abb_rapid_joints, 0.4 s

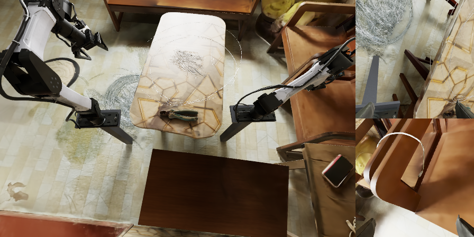R joints -64 144 65 50 -6 27, 263 -888 -67, 49 -73 -47, -85 -28 -45, 91. L joints 2 81 79 -82 19 -13, 251 353 200, 12 -32 -94, 22 -91 34, 92. Camera -292 4 785, 34 -1 -94, -4 -100 0
T_ROB_R: MoveAbsJ [-63.8,144.2,65.2,50.1,-6.4,26.7], vmax, fine, tool0;
T_ROB_R: g_MoveTo 90.6;
T_ROB_L: MoveAbsJ [1.7,80.9,78.6,-81.7,19.3,-13.4], vmax, fine, tool0;
T_ROB_L: g_MoveTo 91.7;

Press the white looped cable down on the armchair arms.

Stop;
